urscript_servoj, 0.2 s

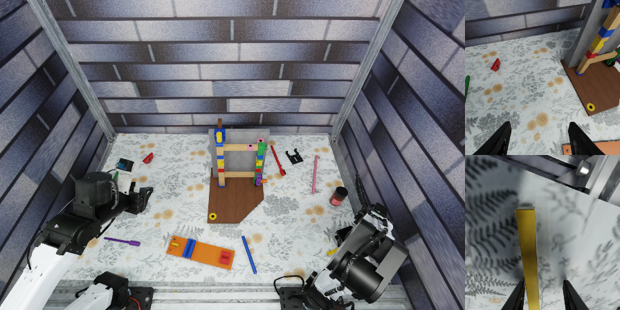R joints -45 82 41 -48 0 27, 148 -451 13, -1 0 -100, -95 -31 1, 41. L joints -17 46 55 -43 1 1, 258 226 262, 79 -25 -57, -30 -95 0, 60. Camera -122 -53 875, 64 0 -77, 0 -100 0
servoj([-0.7797, 1.4392, 0.7097, -0.8421, -0.0011, 0.4721]) # right
rq_move(143) # right
servoj([-0.2891, 0.7963, 0.9537, -0.7535, 0.0100, 0.0125]) # left
rq_move(92) # left

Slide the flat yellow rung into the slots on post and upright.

servoj([-0.7797, 1.4392, 0.7094, -0.8416, -0.0022, 0.4731]) # right
rq_move(155) # right
rq_move(89) # left
